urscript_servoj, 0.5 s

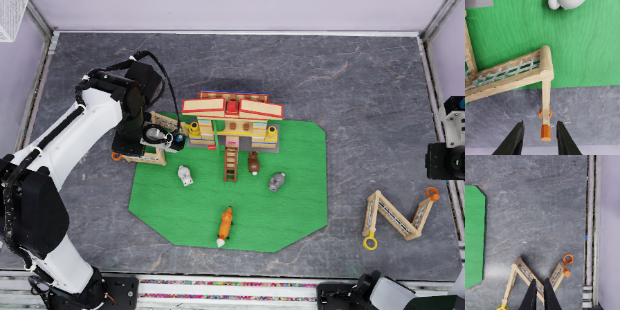R joints -28 75 73 -67 -11 -27, 268 -410 197, 41 0 -91, 1 -100 0, 9. L joints -19 106 85 -70 -10 78, 329 226 95, 3 17 -99, -99 11 -1, 34. Camera -1 -28 863, 38 3 -93, 3 -100 -2
servoj([-0.4935, 1.3089, 1.2805, -1.1673, -0.1888, -0.4759]) # right
rq_move(231) # right
servoj([-0.3244, 1.8511, 1.4873, -1.2279, -0.1761, 1.3644]) # left
rq_move(160) # left

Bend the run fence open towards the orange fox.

servoj([-0.3115, 1.8216, 1.4075, -1.1352, -0.1581, 1.3728]) # left
rq_move(158) # left
